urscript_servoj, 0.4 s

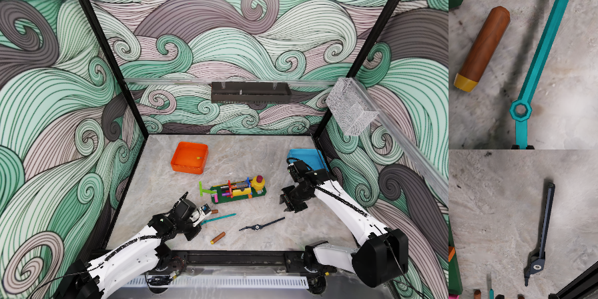R joints 17 73 58 -71 -14 85, 189 -205 132, 1 25 -97, -92 -38 -11, 31. L joints -38 45 18 -35 8 13, 136 165 40, 28 -41 -87, -81 -59 1, 7. Camera -135 54 887, 65 0 -76, 1 -100 1
servoj([0.3006, 1.2695, 1.0063, -1.2373, -0.2436, 1.4760]) # right
rq_move(172) # right
servoj([-0.6642, 0.7854, 0.3208, -0.6163, 0.1473, 0.2252]) # left
rq_move(236) # left

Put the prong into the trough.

servoj([0.2920, 1.2887, 0.9880, -1.2942, -0.2706, 1.4909]) # right
rq_move(170) # right
servoj([-0.6642, 0.7854, 0.3208, -0.6163, 0.1485, 0.2252]) # left
rq_move(255) # left
